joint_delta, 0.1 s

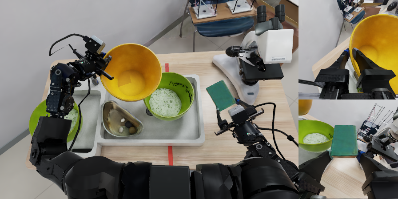R joints -31 61 -14 109 31 -15 21, 286 -196 207, 91 31 -27, 38 -88 30, 55. L joints -44 -53 23 85 -55 -26 46, 431 219 312, 73 -41 -55, -58 -79 -19, 5. Camera -4 10 864, 43 9 -90, 2 -100 -9

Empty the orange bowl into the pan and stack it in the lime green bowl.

R557523492548503527423458 L539495487575533560474495
